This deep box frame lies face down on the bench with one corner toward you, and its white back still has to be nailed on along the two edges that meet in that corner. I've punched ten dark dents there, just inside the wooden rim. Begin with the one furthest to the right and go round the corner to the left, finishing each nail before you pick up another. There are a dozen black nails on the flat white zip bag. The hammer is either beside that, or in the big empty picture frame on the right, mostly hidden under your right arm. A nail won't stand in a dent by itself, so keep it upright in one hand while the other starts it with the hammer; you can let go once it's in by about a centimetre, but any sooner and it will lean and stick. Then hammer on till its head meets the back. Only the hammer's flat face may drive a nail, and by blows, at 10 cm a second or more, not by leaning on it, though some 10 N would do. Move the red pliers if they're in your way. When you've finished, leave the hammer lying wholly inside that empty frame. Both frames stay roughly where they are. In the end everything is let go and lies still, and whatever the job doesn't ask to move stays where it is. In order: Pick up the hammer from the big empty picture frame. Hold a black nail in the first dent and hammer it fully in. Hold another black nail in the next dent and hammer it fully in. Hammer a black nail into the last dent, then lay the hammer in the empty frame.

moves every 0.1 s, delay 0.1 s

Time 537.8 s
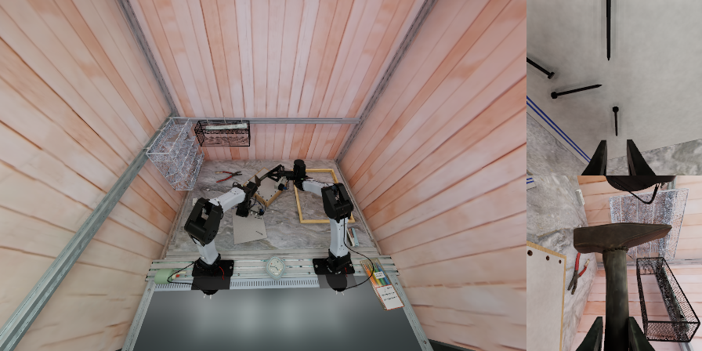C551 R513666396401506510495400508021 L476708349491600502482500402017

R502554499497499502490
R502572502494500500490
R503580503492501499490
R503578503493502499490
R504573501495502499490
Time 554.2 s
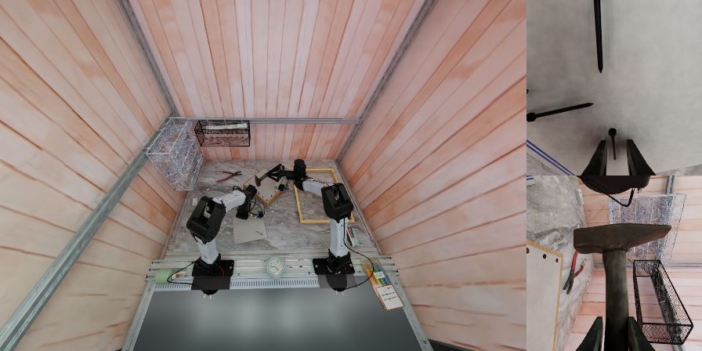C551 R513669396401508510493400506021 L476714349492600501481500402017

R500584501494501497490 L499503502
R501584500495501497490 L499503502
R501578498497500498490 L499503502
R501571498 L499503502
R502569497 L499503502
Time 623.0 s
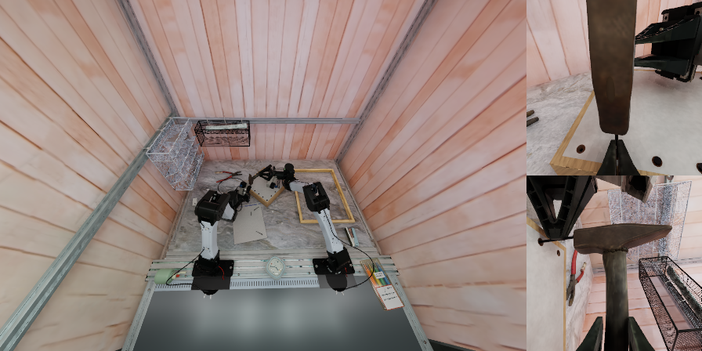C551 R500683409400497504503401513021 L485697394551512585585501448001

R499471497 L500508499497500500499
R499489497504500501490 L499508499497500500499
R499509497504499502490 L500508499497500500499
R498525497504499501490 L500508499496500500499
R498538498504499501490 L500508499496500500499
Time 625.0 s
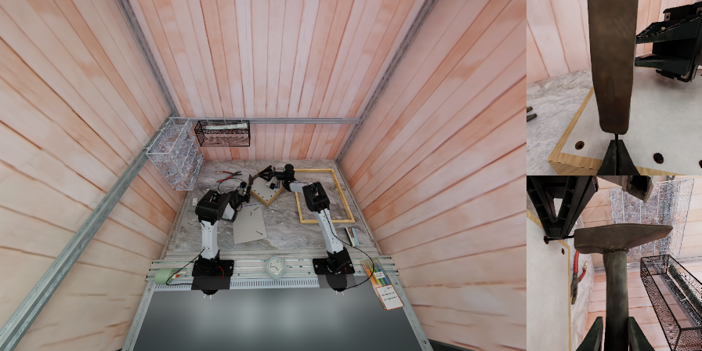C551 R500684409400495504506401509021 L485698394551513585586500448001

R498494497497499497490
R498480497497499497490
R498465497498499497490
R498452496
R499468496
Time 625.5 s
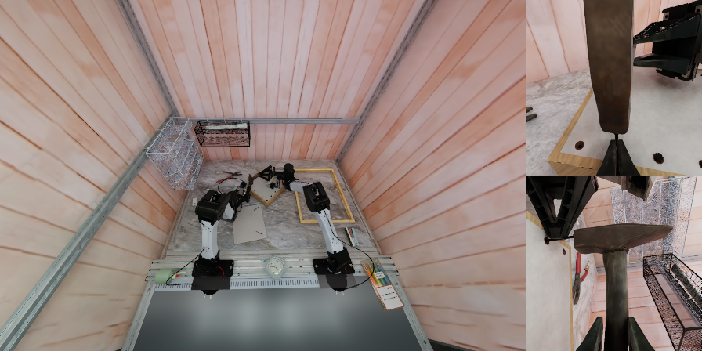C551 R500684409400499505502401515021 L485698394551513585585500448001

R499486496504499502490
R498508497505499502490
R498525497504499502490
R498539498504499501490
R498550498
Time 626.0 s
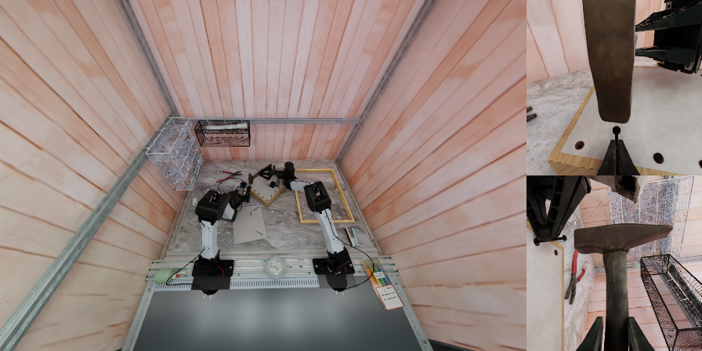C551 R500685409400498505503401512021 L485698394551513585585500448001

R498523497
R498508497
R498498497497499497490
R498497497497499497490
R498489497497499497490
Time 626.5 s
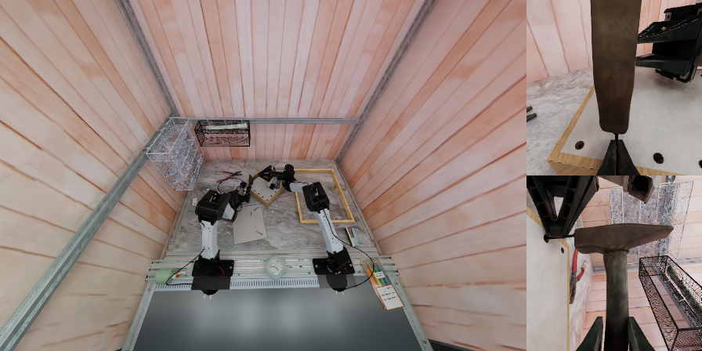C551 R500684409400495505505401509021 L485698394551513585586499448001

R498482497498498497490
R498477496
R498473496
R498469496
R498466496504498501490
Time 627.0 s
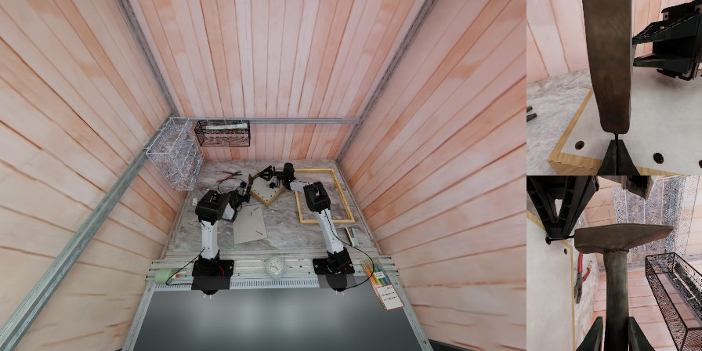C551 R500685409400500505501401515021 L485698394551513585585499448001

R498463496505498501490
R498460496506498502490
R498457496506498502490
R498455496507498502490
R498456496508498503490
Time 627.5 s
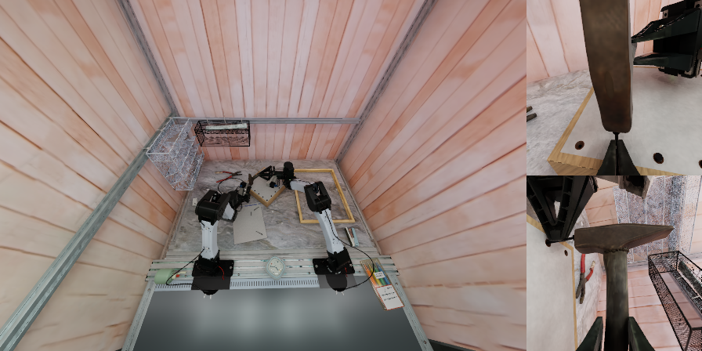C551 R500684409400502505499402519021 L485698394551513585585499448001

R498458496508498503490
R498460496508498503490
R498462496508498503490
R498462496508498503490
R498461496508498504490
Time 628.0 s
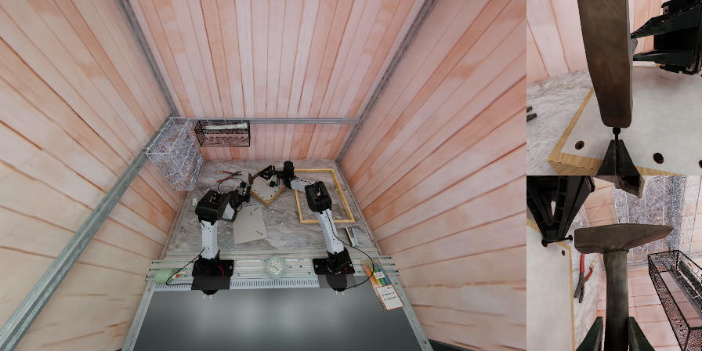C551 R500683410400502505499402519021 L485698394551513585585499448001

R498463496508498503490
R498471497507498503490
R498485497504498502490
R498501497
R498510498
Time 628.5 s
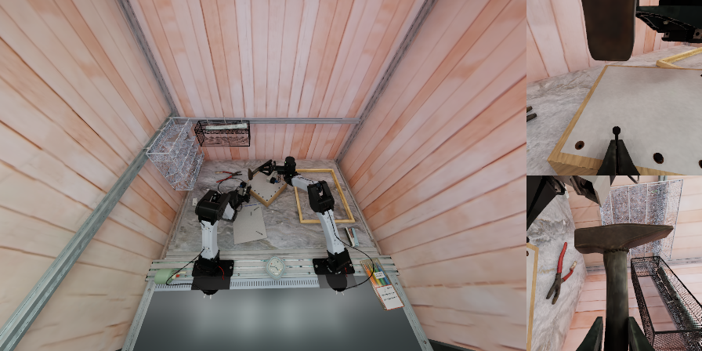C551 R500671409400498504502400510021 L485698394552513585585499448001

R499512499
R499511501
R500511502
R500511502
R500511502
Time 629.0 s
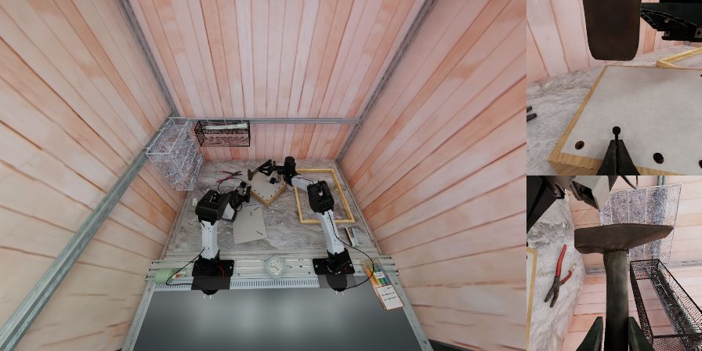C551 R500670409400498503502400509021 L485698394552513585585499448001

R500511502
R500512502
R500511502
R500510501
R500506501
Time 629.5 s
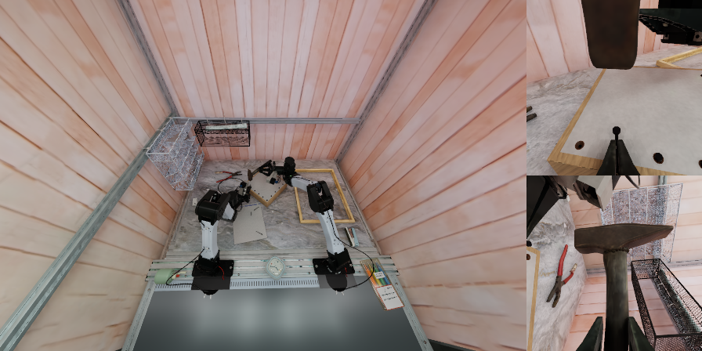C551 R499672409400498503502401510021 L485698394552513585585499448001

R501502500
hold
hold
R500500499 L499497499500500501514
R499500498500500499490 L499494499500500501512
R499500498 L500491499500500501509
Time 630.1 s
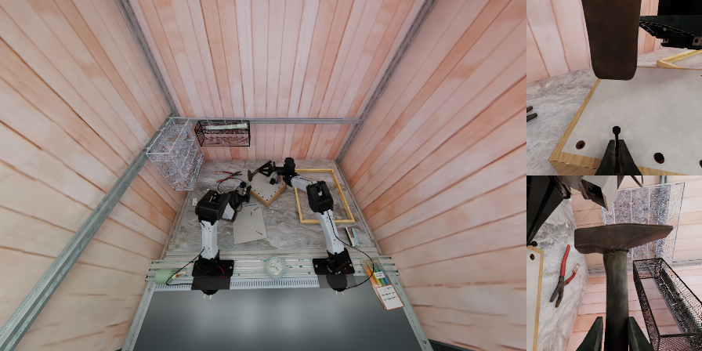C551 R500673409400499503502401511021 L484698394550514585586499449012

R499498497501500498490 L503488499
R499513497 L500484495
R498527498 L497482490503501499500
R498538498 L494478487505501499500
R498546499 L491471485507501498500
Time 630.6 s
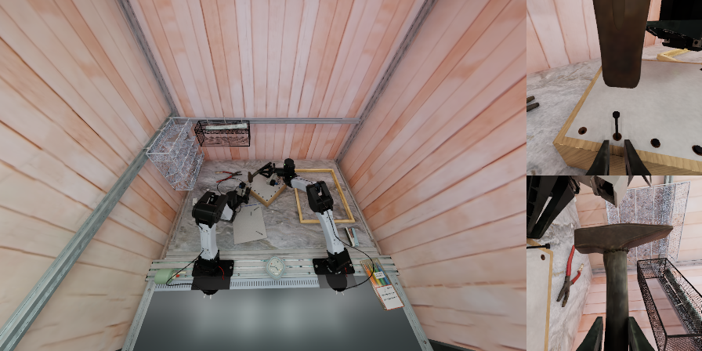C551 R500677408400500503500401511021 L483699391551520584586497449012

R498551499 L489463484509502497500
R498547499 L489438491515506501500
R498535499 L495421506523505500500
R498536500 L501422514526505500500
R498549501496501496490 L501434508522508505500
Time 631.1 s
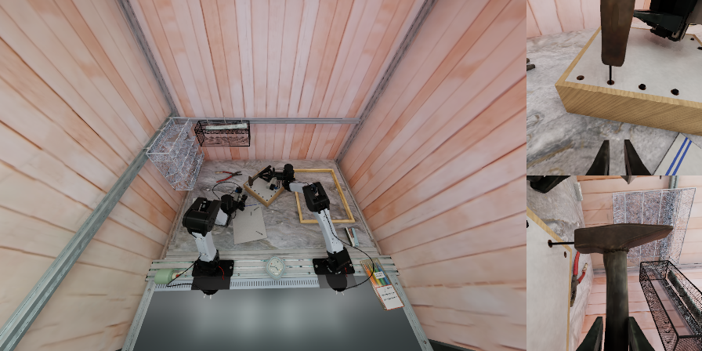C551 R500684408400496502504400505021 L478702380553533578584493446012

R498534501494501495490 L501442502518510509507
R498519501493501494490 L501436500519511510507
R498505501492502493490 L503435500520512511505
R498503501492502493490 L504444504519510508500
R499488500493501494490 L504449508519508507500
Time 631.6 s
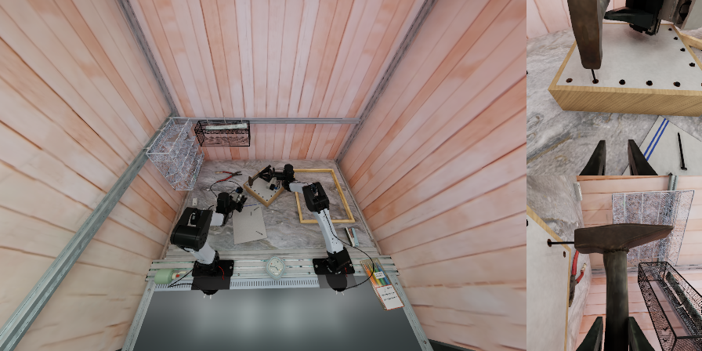C551 R499684408400497502504400505021 L478700374557543570578498438019

R499473499495501495490 L504447513521507505500
R499459499497501495490 L504443515522507505500
R499456499499501497490 L504438519524506503500
R499471499 L505437520525506503500
R499490499505501501490 L505439520525506503500
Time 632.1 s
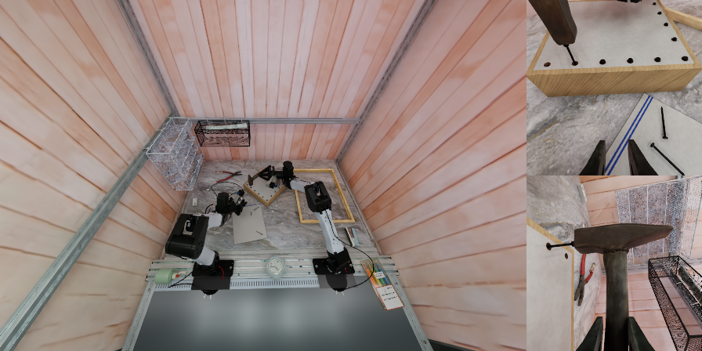C551 R499683408400503503497401515021 L478702368559552562573500431019

R498508499505500501490 L505440519524506504500
R498522499505500501490 L507439517524508505500
R498536499504500501490 L508439515523509506500
R498546499 L509440514522510507500
R498549499 L509443512521510507500
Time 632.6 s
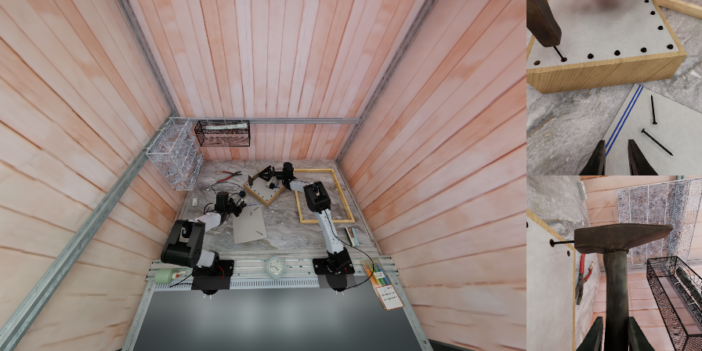C551 R499685408400501503500401510021 L478700364558558557568504426019

R499535499498500497490 L510446513521510506500
R499520499495500495490 L510448514521509505500
R499506499493501493490 L510449517522508504500
R499504499493501493490 L509448521523506503500
R499490499494501493490 L508446523524506502500
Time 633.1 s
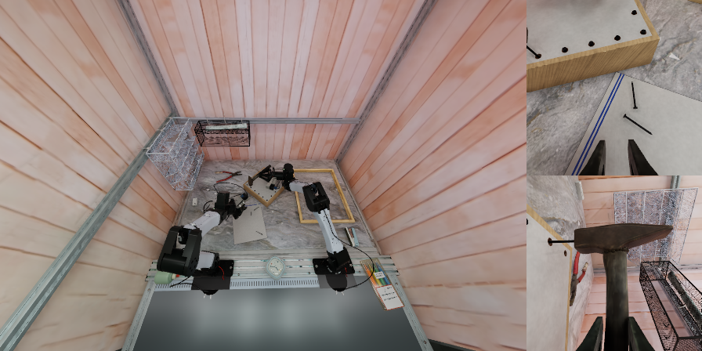C551 R499684408400499503501400507021 L480700357558567546558505419019

R499475498495501494490 L508446525524506503500
R499460498497501495490 L508445525524506503500
R499457498499501497490 L508446527524505502500
R499473499 L508448526524504503500
R498490499505500501490 L508450525523505503500
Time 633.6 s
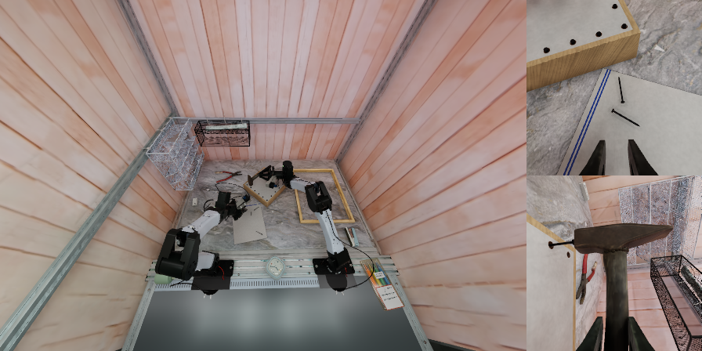C551 R499683408400506504495401515021 L480699354558571541552506415019

R498507499506499501490 L508450524523505504500
R498521499505499501490 L509449523523506505500
R498536499504499501490 L509450521522507506500
R498547498 L510452520522508506500
R498552498 L510455519521508506500
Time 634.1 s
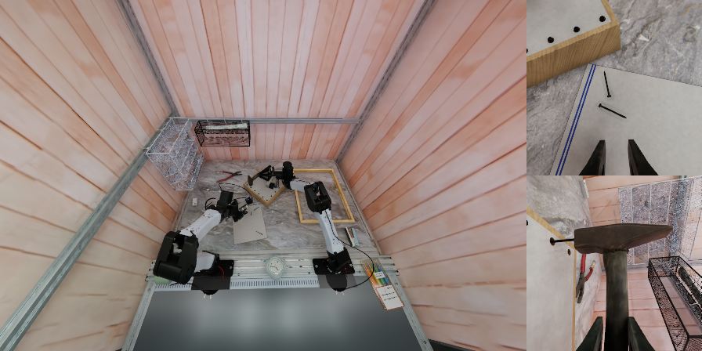C551 R499685409400503504498401510021 L482698350555576534545508411019

R499537498498500497490 L510457520521508506500
R499522498495500494490 L510457522521507504500
R499508498493501493490 L510456525521506503500
R499506498493501493490 L510456528522504501500
R499492498493501493490 L511457528522504501500
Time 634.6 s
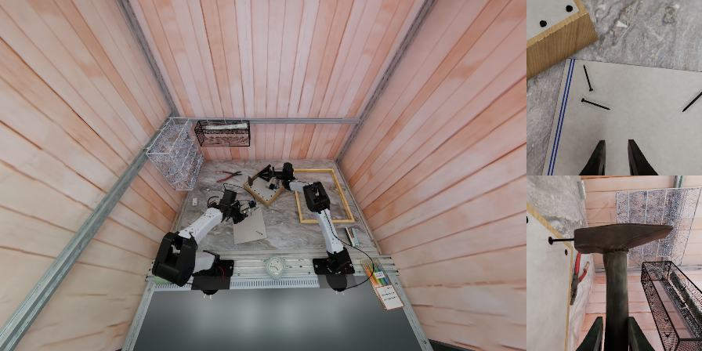C551 R499684408400501503500400506021 L483698344549583525534509406019

R500477498495501494490 L512458528522504501500
R500462497496500495490 L513458528522505501500
R500459497499500496490 L512457531522504499500
R499474498 L513459530522504499500
R498490499505500501490 L513460529521505499500
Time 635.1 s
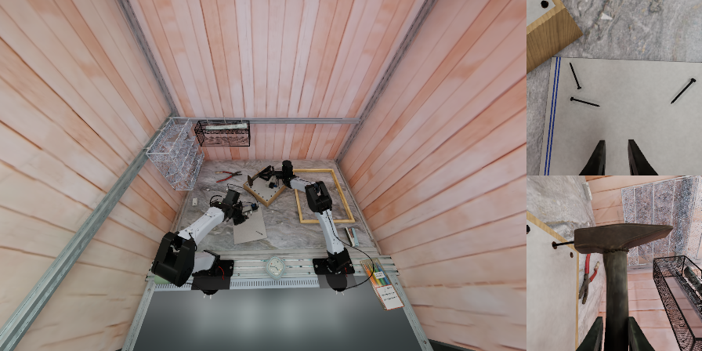C551 R499684408400508504493402516021 L483698341545587521528509404019

R498504499506499502490 L515462527521506500500
R498518499506499502490 L516463526520507501500
R498534499504499501490 L518465525519507502500
R498546498 L518467524518508503500
R499555498 L519470523517508504500
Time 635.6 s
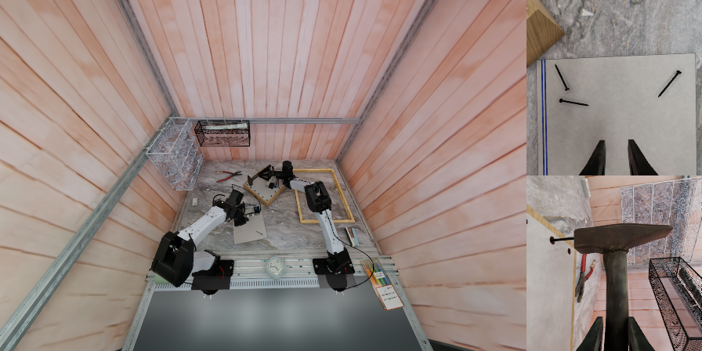C551 R499684409400503504497400508021 L485697337539591516518509402019

R499539497497500496490 L517472524517507503500
R499524497494500494490 L517473525517506501500
R500511498492501493490 L517473527517505500500
R500508498492501493490 L518472530518504498500
R500494498493501493490 L520472530518504497500
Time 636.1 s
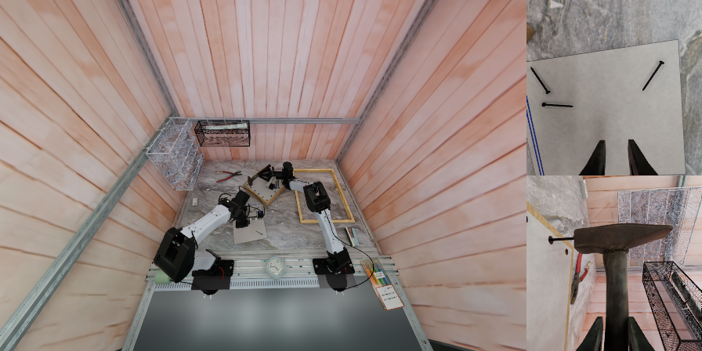C551 R499684408400502503498400506021 L486699333530595509508507401019

R500479497495500494490 L520472529518504497500
R500464497497500494490 L522473528517505497500
R499461497499500496490 L521473530517504496500
R499477498 L522474530517504496500
R499492498504499500490 L522475528517504497500
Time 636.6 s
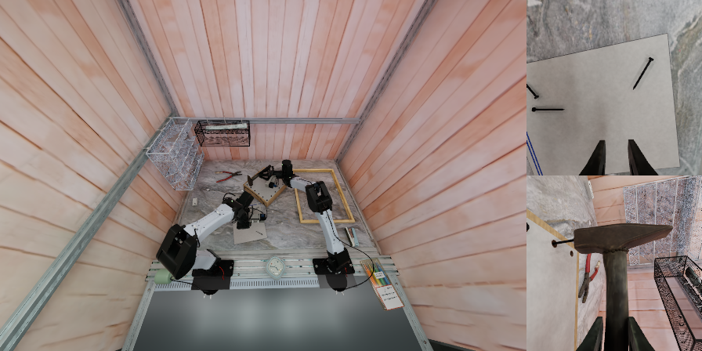C551 R499684408401510504491402515021 L486699331524597506503506400019

R498506498505499501490 L524475527516505497500
R498520498505499501490 L525477525515506498500
R498534498504499501490 L526478524514507499500
R498545498503498500490 L527480522514508500500
R499558497 L527481521514508500500
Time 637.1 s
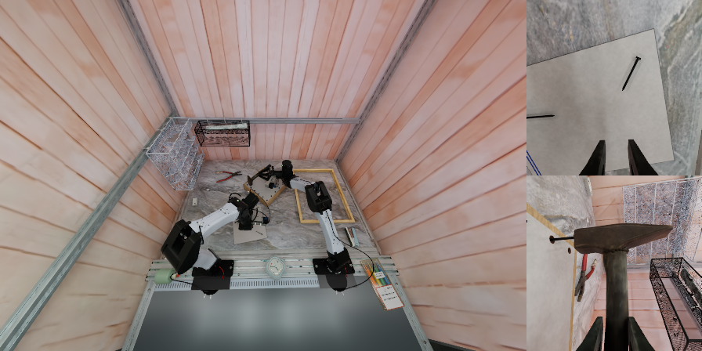C551 R499684409400505504495400507021 L489700328515599502493503400019

R500542498496499496490 L526481521514507499500
R500527498493500494490 L525482522513506498500
R501514498491501492490 L526482523513505496500
R500511498491501492490 L525481525514504494500
R500497498492501493490 L526482524514504494500
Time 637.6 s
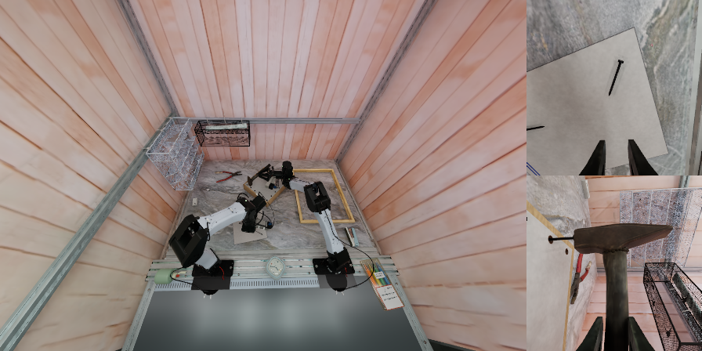C551 R498684408400504503496400506021 L490702325505600498485499401019

R500482497494501494490 L527483524513504494500
R500467497496501494490 L529484523513505495500
R500464497498500496490 L528484524513504494500
R500480498 L528484523513504494500
R499494498504499500490 L528485522512504494500
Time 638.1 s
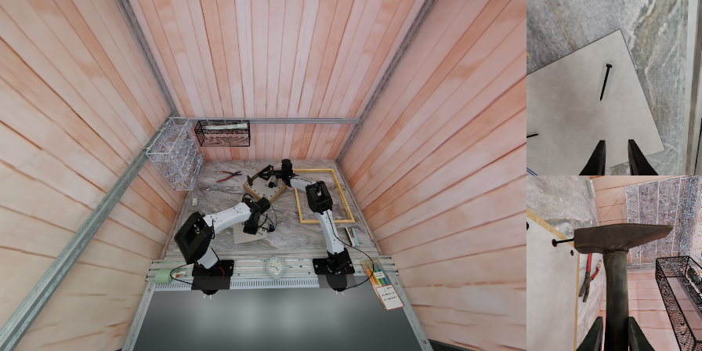C551 R499684409401511504490402515021 L491702323498600496480496402019

R499508498505499501490 L529486521512505495500
R499522498505499501490 L529489519511506496500
R499536498504498501490 L529492517510507497500
R498548498 L530493516509507498500
R499560498 L530495515509507499500
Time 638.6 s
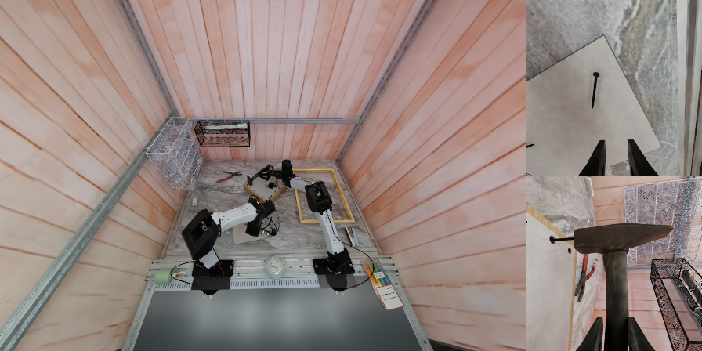C551 R498684409400506504494400507021 L493704320488599493473490404019

R500545498496500495490 L529495517510505496500
R501530498493501493490 L527495519511503492500
R501518499491502491490 L525495521512501490500
R501514498491502491490 L526495522512501489500
R501505498492502491490 L526496521512501489500
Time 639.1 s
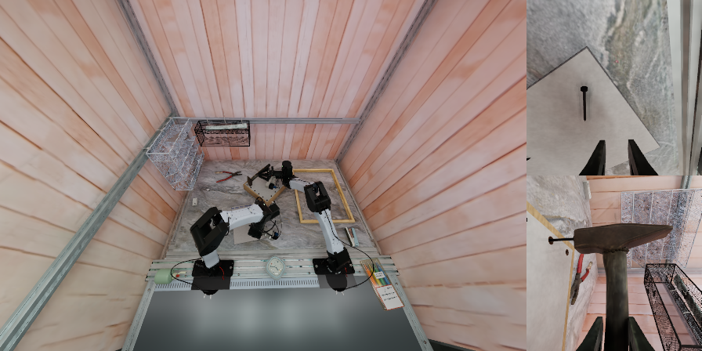C551 R498684408400505503495400505021 L494706319482598493469487406019

R501497498494501493490 L527497521511500489500
R501491498495501494490 L527498521511500489500
R501487499497500495490 L527498521511500488500
R501483498498500496490 L527497521512500488500
R501480498500500497490 L528496521512500488500
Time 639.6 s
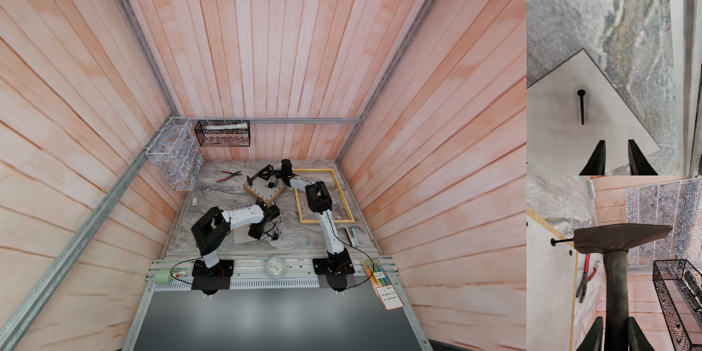C551 R498684408401510504490401511021 L494708319481598492469487406019

R501477498 L528495522512500488500
R500474498 L528495522512500488500
R500471498 L527495522512500488500
R500468497503499499490 L527495522511500488500
R500468497503499500490 L527495522511500488500
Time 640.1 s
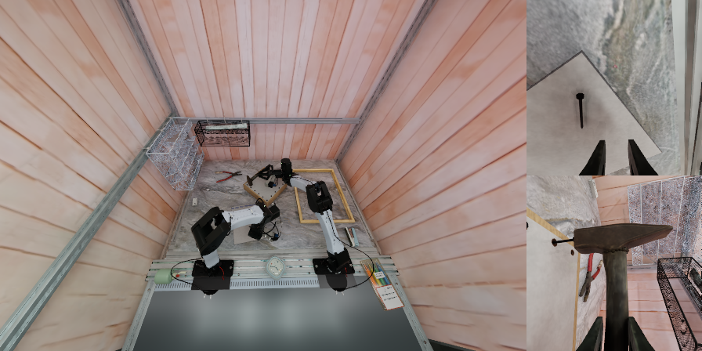C551 R498684409401513504487402515021 L494708318481598493469487406019

R500468497504499500490 L528494522511500488500
R500468497505498501490 L528494522511500488500
R500468497505498501490 L526493521511500489500
R500468497505498501490 L523493518509500490500
R500468497506498502490 L519493515508500491500
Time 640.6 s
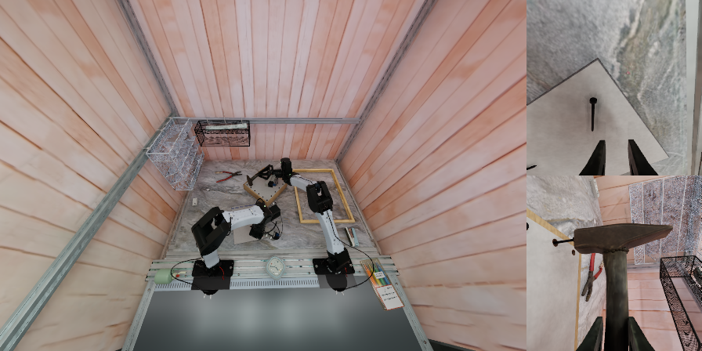C551 R499684409401515504486402516021 L497708321486599498468493406019

R500469497506498502490 L513495510505500493500
R499471497506499502490 L508496506503500496500
R499479498504499502490 L504496503502500497500
R499491498 L502496501
R499503498 L500497500
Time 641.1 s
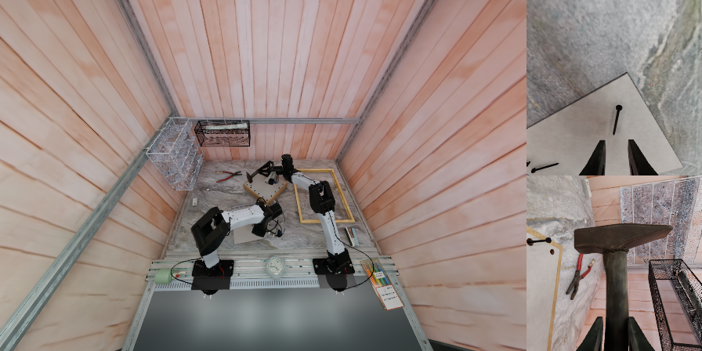C551 R499674409401513505487401509021 L501707324492600503468500405019

R499510498
R499510498 L498501498
R499510498 L498502498
R499509499 L498502498
R500509499 L498501498
R500509499 L498501498
R500509500 L498501498
R500509500 L499501498
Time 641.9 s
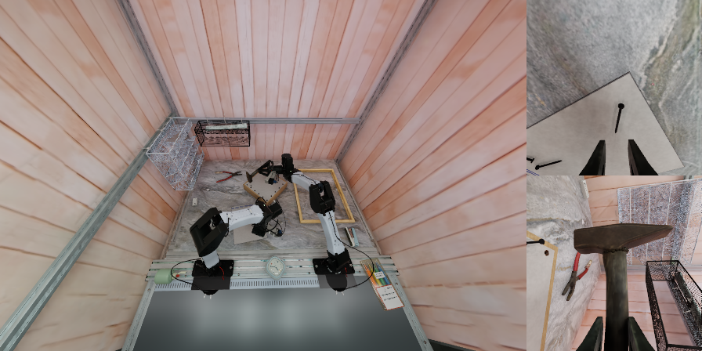C551 R498673408401513504488401510021 L501707324493600503468501405019

R500509500 L499501499
R502497500498499504490 L498501499
R503484500497498509490 L498501499
R502498501498498508490 L499501499
R503517503500499506490 L499501499
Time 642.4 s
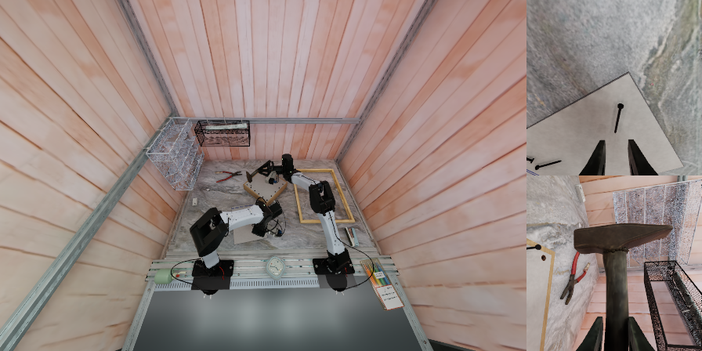C551 R498672407400509502492401512021 L501707324492600503468500405019

R503538505
R503554507
R503557507498503500490
R503552508499503500490
R504547508501503500490
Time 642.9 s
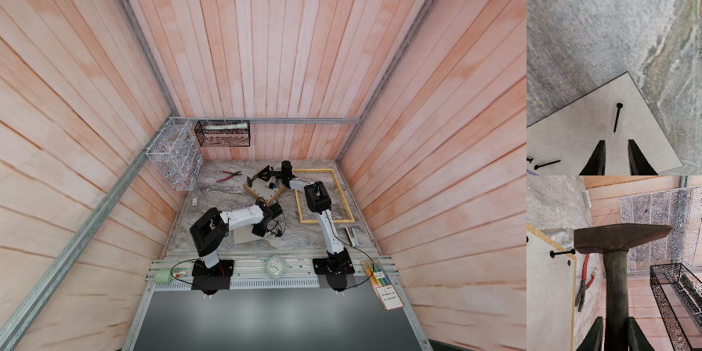C551 R498685406400505499495401512021 L501707324492600503468500405019

R504554509500504499490
R503568510497505497490
R503553510494506495490
R504538510490507493490
R505525510487508492490
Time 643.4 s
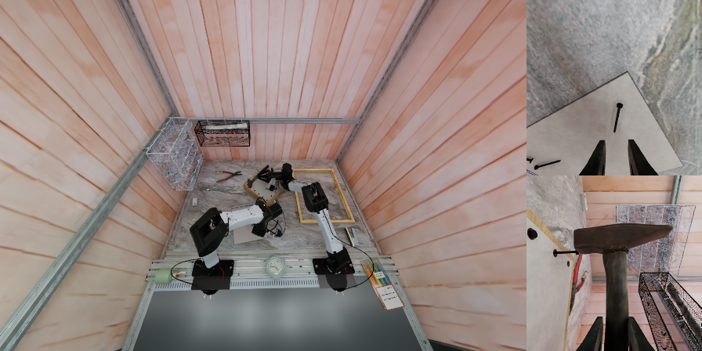C551 R497685405400498495502400501021 L501707324492600503468500405019

R505511510487508492490
R505497510488508492490
R505482509491507493490
R505468509494507494490
R505453509497507496490
